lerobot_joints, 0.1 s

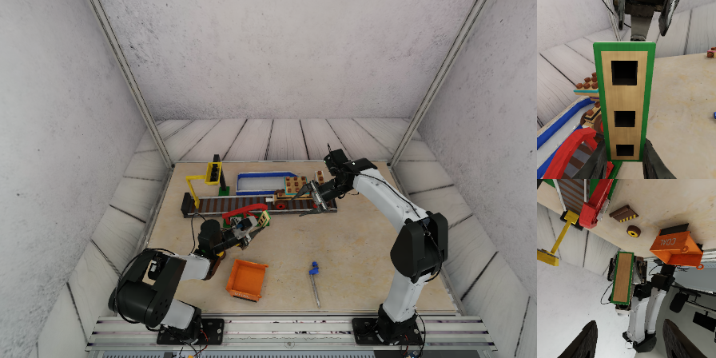R joints 21 107 98 -67 -57 79, 317 -38 237, -16 83 -53, -82 -41 -40, 56. L joints -18 85 18 59 40 22, 298 92 156, 52 -85 -10, -83 -48 -29, 31. Camera -125 54 880, 66 1 -75, 0 -100 -1
{"right_j1.pos": 20.7, "right_j2.pos": 106.7, "right_j3.pos": 97.9, "right_j4.pos": -66.7, "right_j5.pos": -56.5, "right_j6.pos": 78.8, "right_grip.pos": 61, "left_j1.pos": -17.7, "left_j2.pos": 84.7, "left_j3.pos": 17.9, "left_j4.pos": 59.1, "left_j5.pos": 40.2, "left_j6.pos": 21.6, "left_grip.pos": 33}

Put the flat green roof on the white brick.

{"right_j1.pos": 20.8, "right_j2.pos": 107.1, "right_j3.pos": 98.3, "right_j4.pos": -68.0, "right_j5.pos": -59.0, "right_j6.pos": 78.1, "right_grip.pos": 61, "left_j1.pos": -24.8, "left_j2.pos": 90.3, "left_j3.pos": 22.6, "left_j4.pos": 67.9, "left_j5.pos": 38.2, "left_j6.pos": 23.3, "left_grip.pos": 0}
